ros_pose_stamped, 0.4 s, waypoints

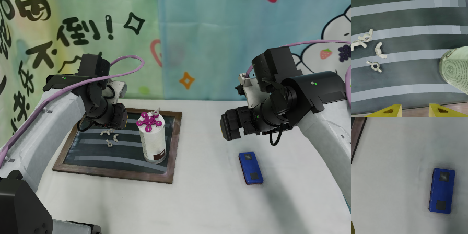R 262 -147 261, 44 13 -89, 29 -96 0, 90. L 314 203 192, 43 -8 -90, -14 -99 2, 20. Camera -118 -2 726, 65 5 -76, 7 -100 -1
right_pose: {position: {x: 0.2623, y: -0.1474, z: 0.2609}, orientation: {x: -0.960, y: -0.145, z: -0.236, w: 0.034}}
right_gripper: {position: 0.0900}
left_pose: {position: {x: 0.3137, y: 0.2028, z: 0.1918}, orientation: {x: 0.972, y: -0.065, z: 0.225, w: 0.028}}
left_gripper: {position: 0.0199}

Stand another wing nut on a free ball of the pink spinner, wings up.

right_pose: {position: {x: 0.2626, y: -0.1474, z: 0.2610}, orientation: {x: -0.960, y: -0.145, z: -0.237, w: 0.034}}
right_gripper: {position: 0.0897}
left_pose: {position: {x: 0.3178, y: 0.2458, z: 0.0834}, orientation: {x: 0.948, y: 0.204, z: 0.240, w: -0.049}}
left_gripper: {position: 0.0201}
